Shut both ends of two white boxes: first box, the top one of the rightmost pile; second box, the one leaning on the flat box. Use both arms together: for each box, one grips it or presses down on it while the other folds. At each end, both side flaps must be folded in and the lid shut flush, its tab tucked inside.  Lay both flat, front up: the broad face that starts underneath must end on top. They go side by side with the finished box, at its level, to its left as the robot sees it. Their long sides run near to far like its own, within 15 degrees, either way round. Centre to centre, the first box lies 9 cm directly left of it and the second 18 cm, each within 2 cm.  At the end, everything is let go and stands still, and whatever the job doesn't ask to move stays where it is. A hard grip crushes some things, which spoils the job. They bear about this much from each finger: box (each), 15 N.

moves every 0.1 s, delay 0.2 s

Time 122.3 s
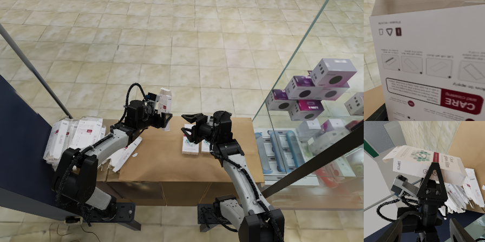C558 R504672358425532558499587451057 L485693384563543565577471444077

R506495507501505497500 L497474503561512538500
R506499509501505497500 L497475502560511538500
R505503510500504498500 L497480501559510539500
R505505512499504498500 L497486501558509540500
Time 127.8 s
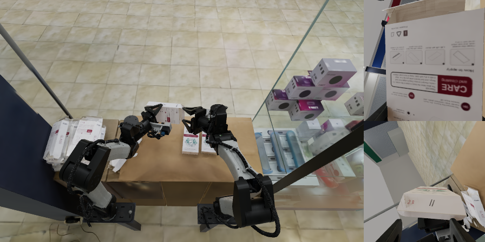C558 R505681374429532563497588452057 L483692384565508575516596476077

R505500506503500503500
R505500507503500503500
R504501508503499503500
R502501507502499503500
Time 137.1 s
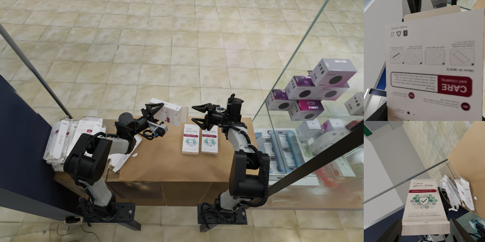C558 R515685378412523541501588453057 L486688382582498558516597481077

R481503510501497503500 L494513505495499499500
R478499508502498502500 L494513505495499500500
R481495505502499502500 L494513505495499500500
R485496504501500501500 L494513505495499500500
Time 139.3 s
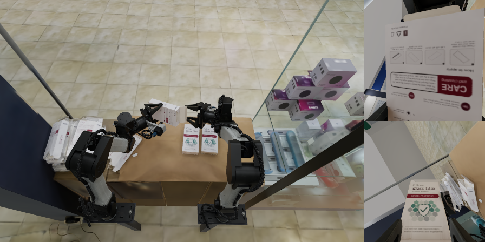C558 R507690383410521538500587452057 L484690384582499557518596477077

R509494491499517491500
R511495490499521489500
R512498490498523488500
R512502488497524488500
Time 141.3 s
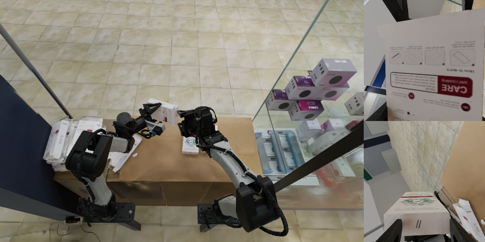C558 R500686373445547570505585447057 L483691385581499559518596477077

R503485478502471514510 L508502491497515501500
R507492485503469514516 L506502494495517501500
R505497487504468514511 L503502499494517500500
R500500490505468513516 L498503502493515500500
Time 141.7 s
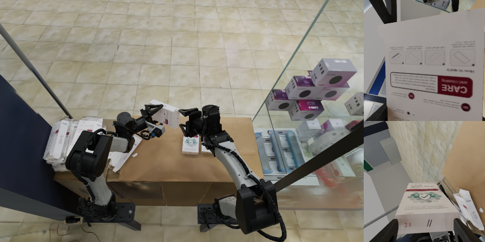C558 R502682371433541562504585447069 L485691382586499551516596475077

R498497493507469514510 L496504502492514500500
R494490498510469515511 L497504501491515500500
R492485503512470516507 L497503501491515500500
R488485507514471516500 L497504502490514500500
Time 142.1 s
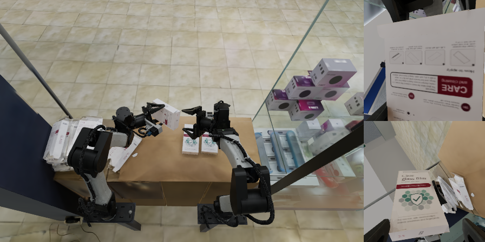C558 R504688371416533542505584445088 L486690381593500536511595471077

R485488509513472516500 L496505502489514500500
R481491517514473515500 L496505503490512500500
R478493524515475514500 L495504504490510500500
R480493512510484509500 L494504505491507500500
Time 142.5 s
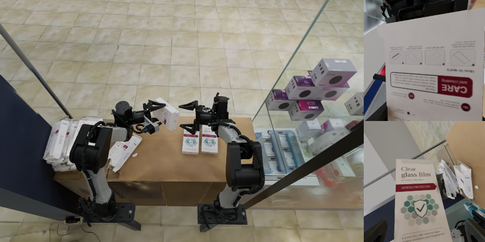C558 R500689379403517520506588453093 L487690382598501520506594467077

R483494495504492505500 L494503507492504500500
R491491487501496503500 L494503507493501500500
R497493488500498503500 L494504507493500500500
R501493491 L494504507493499500500
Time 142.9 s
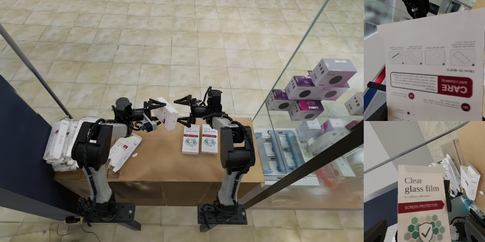C558 R495690384401511511505591459093 L487690382599501514504594465077

R502493491 L494504507493499500500
R502493491 L493503507494498500500
R502494491 L493502507494498500500
R501494491 L494502506495499500500
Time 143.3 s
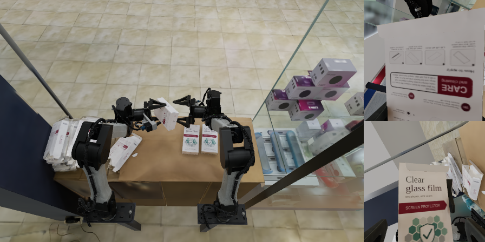C558 R494690384401509511504591459093 L487690382599501513504593464077

R501491493 L497503504496499500500
R501492495 L499503502
R501496497
hold
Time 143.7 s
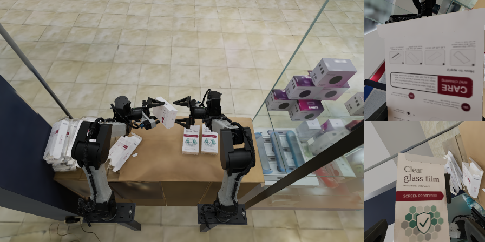C558 R494689382401509510504591459093 L485690383599501514504592461077

R501502500
R501502501
hold
hold
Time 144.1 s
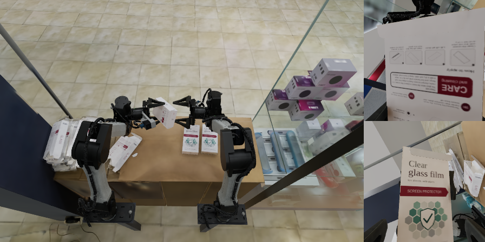C558 R494688381401508509504591460093 L485691383599502514504591459077

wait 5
R493498500502500501500
R485494499505501502500
R481496496503501501500
R477499494500502500500
R480500496
R484499497499504500500
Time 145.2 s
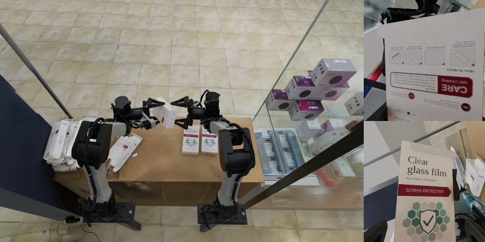C558 R490687379401507507503592461093 L485691383599502514504591459077

R490497499500503500500
R493495501501503500500
R496494503502503500500
R497494503502503500500
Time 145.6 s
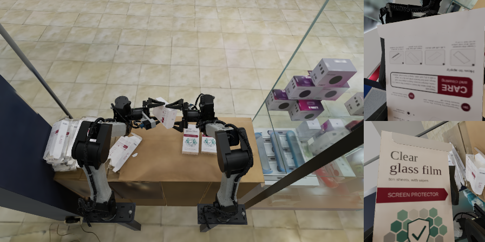C558 R486689377400507506504590457093 L485691383599502514504591459077

R497494503503503500500
R497494503503503500500
R497494503503503500500
R498495502503503500500
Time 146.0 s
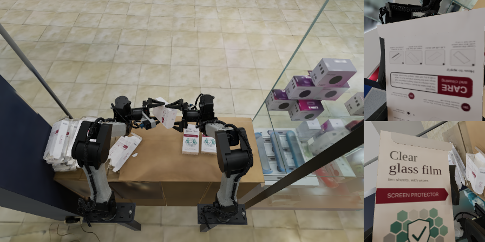C558 R485689377400507506504590457093 L485691383599502514504591459077

R499497502
hold
hold
hold
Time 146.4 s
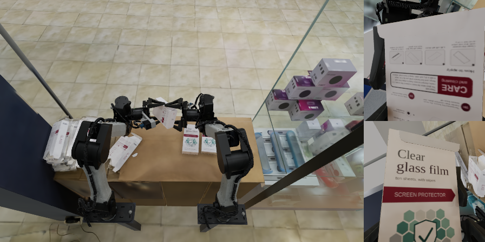C558 R485687378401507509503591459093 L485691383599502514504591459077

hold
hold
R500501499499499500490
R500501499499499500490
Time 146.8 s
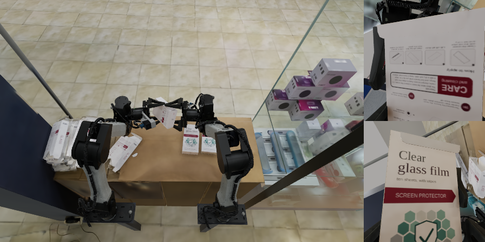C558 R485687378401507509503591459093 L485691383599502514504591459077

R500501500499500500495
hold
hold
hold
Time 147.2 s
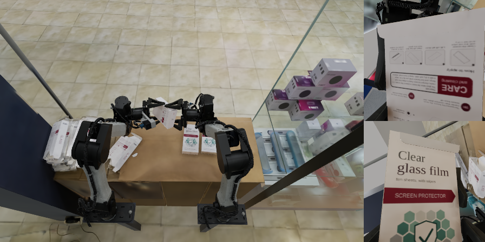C558 R485687378401507509503591459084 L485690383599502514504591460077

R500501500500500500491
R500501500500500500491
R500501500500500500495
hold
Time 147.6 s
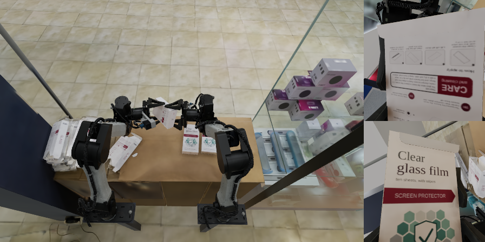C558 R485687378401507509503591459078 L485690383599502514504591460077

hold
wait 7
L500500500500500501509
L500500499500500501509
L499500499499501500514
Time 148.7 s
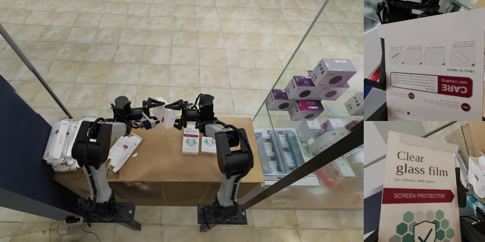C558 R485687378401507509503591459077 L485690383599502514504592460078

L499500498498501500509
R500502500499500499500 L492499495498502500505
R500503500498500499500 L485499493498503500500
R500506499496500497500 L472500490498503500500
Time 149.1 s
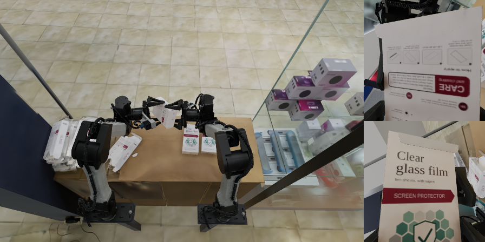C558 R485687378401507509503591459077 L485691384599502515504592461092

R501509499494501495500 L463499487498503500500
R501510498494501492500 L461493484493497499500
R502508497496501490500 L463485483489492498500
R502504497499501487500 L466477480487489497500
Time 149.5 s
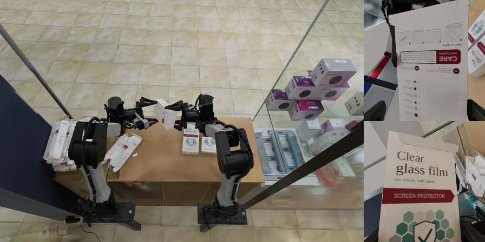C558 R485690377401510509505589455077 L475693384598502518505590458093

R503500497503501485500 L466474481484488497500
R505500495506500480500 L469479484484488496500
R507502491508499476500 L473484486484489496500
R510504489512498468500 L480489489486491497500
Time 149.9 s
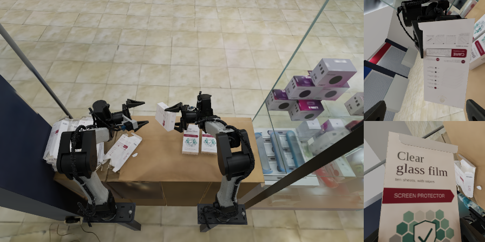C558 R485694377403522511514586451077 L462688380596503529512586450093

R513506487515497462500 L485490491489493498500
R515505490518496459500 L492491494493496498500
R517503492520496458500 L497494495497498499500
R519504494521497457500 L500496496
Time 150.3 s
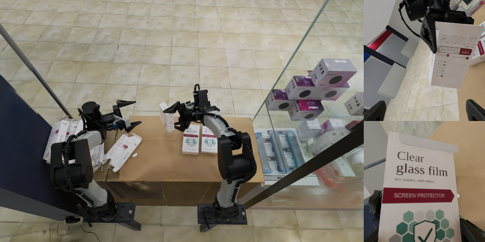C558 R486695377414548515540583461077 L455684378592505538519580444093

R521503495521498456500 L501496496
R521501496520498455500 L501495496
R521498498521499455500 L501495497
R522497499521500455500 L500495497
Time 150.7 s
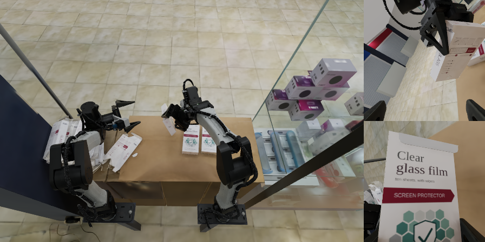C558 R488698375439576523572565476077 L455684377592505538519580443093

R523497499521501455500 L500496498
R523497500521503456500
R523497502521503456500
R521502502521504456500
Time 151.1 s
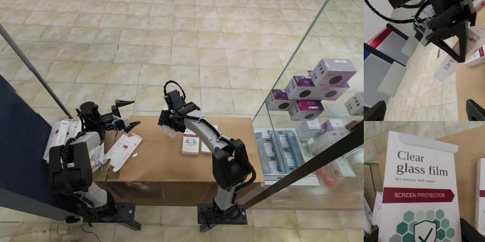C558 R488701372477590538595529489077 L455682377592505539520579442093

R519508502521504456500
R513528498518504457500
R509545493516504459500
R512548493509504471500
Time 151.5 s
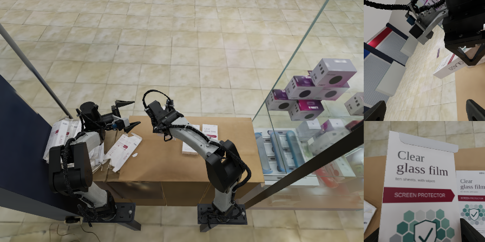C558 R488703370505584554600499493077 L455683377592505539520579442093

R513542496503504484500
R516522502502504493500
R516512505502504495500
R516508505502504494500
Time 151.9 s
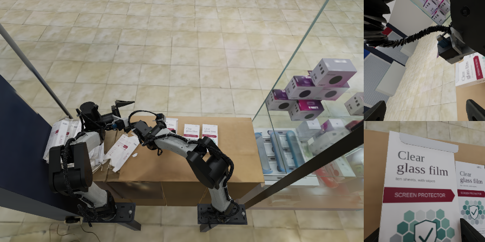C558 R487717365524578557596474495077 L455683377592505539520579442093

R515505505501504494500
R514503505501504494500
R514503504501504494500
R514503504501503494500
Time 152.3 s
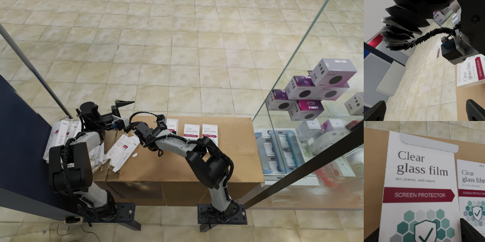C558 R487719365524578558596474494077 L455683377592505539520579442093

R514503504501503494500
R513504503501503494500
R510505501500502495500
R506505499499501496500
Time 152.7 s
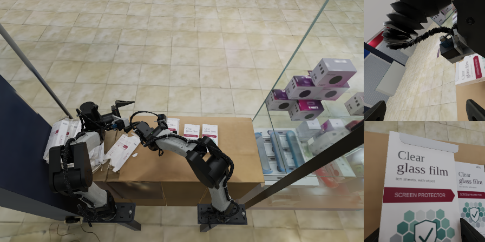C558 R489719366526577559596473492077 L455683377592505539520579442093

R503503498
R502501498
R502500498
R501500498
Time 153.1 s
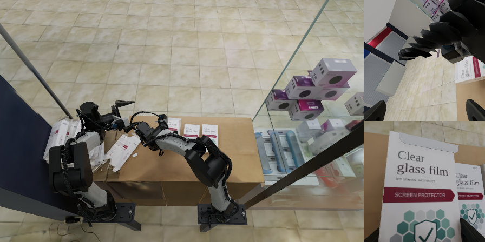C558 R490720366529576559595470491077 L455683377592505539520579442093

hold
hold
hold
hold
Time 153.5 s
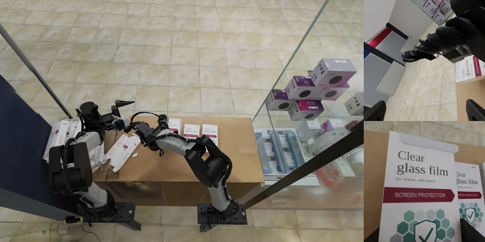C558 R491720366530576558595469491077 L455683377592505539520579442093

hold
R500505500502500502500
R500511499503501503500
R501517499503501503500
R498516502504500504500
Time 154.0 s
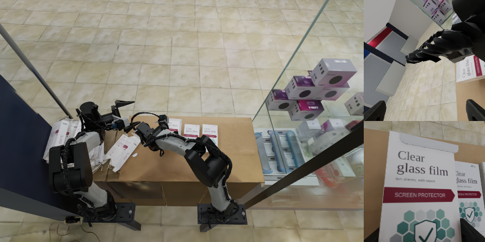C558 R492721365531576557594468491077 L455683377592505539520579442093

R496514504504500504500
R496514505503500503500
R498511505503500503500
R500509504503500502500
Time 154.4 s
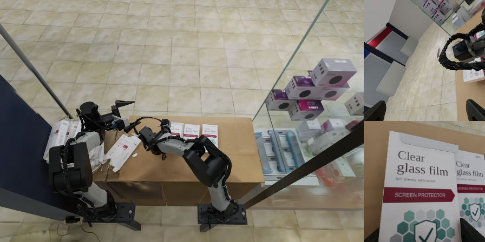C558 R494727364532576557594468490077 L455683377592505539520579442093

R502506503
R502504504502500502500
R500501504
R499499505
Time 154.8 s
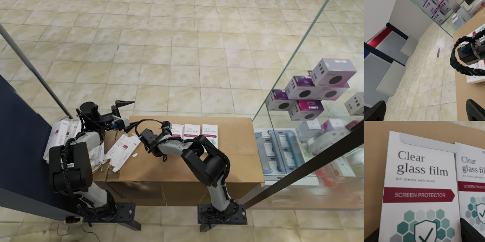C558 R495730363532576557594468490077 L455683377592505539520579442093

R497498504
R497499504
R497499504
R497498504
R497498503
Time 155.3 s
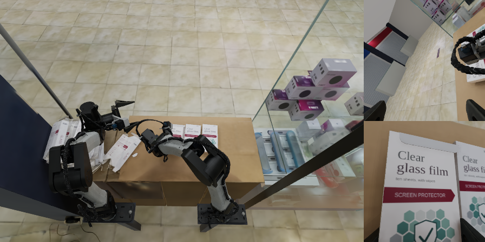C558 R495730363532576557594468489077 L455683377592505539520579442093

R498498503
R499498501
R499498501
R499498500
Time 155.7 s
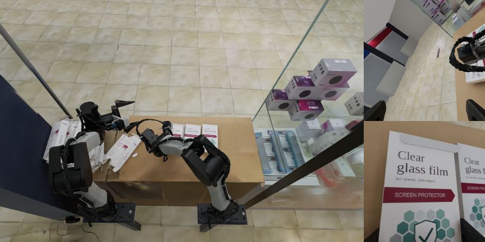C558 R495731364531576558595470489077 L455683377592505539520579442093

R499498500
R499498500
R499498500
R499498500
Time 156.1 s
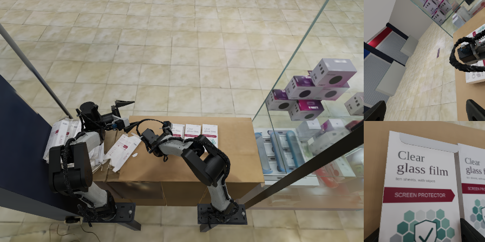C558 R495731364531576558595469489077 L455683377592505539520579442093

R499498500
R499498500
R499498500
R500497500500500500517
R500497500500500500517
R500496499500500499510
R500495499
R499489498499500498500
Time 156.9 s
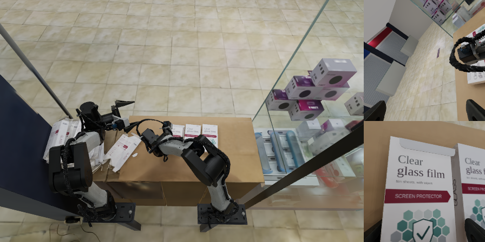C558 R495731364531576558595469489093 L455683377592505539520579442093

R499484497498500497500
R496472496498500497500
R494463495498500497500
R495451489498500497500
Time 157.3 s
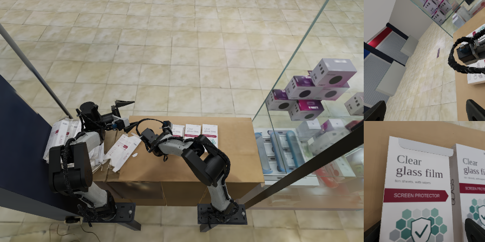C558 R495729364532576557594468490093 L455683377592505539520579442093

R498444483498500497500
R497439483501501500500
R494438486503502503500
R496457490502502503500
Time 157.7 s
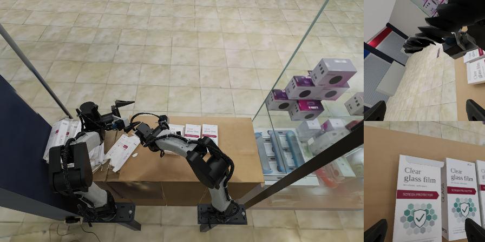C558 R492716363532576557594467492093 L455683377592505539520579442093

R500477492
R505493492
R503497494
R502497495
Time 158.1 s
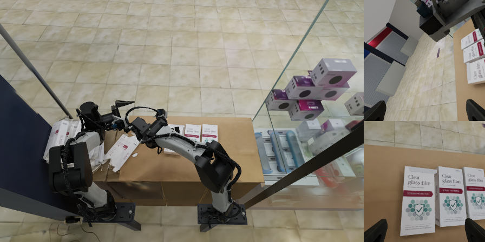C558 R490703362529575559595470491093 L455683377592505539520579442093

R501496496
R500496497
R498496498
R498496499
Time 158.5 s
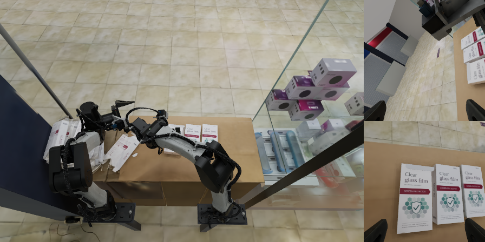C558 R491704361531576558595469490093 L455683377592505539520579442093

R498498500
hold
hold
hold
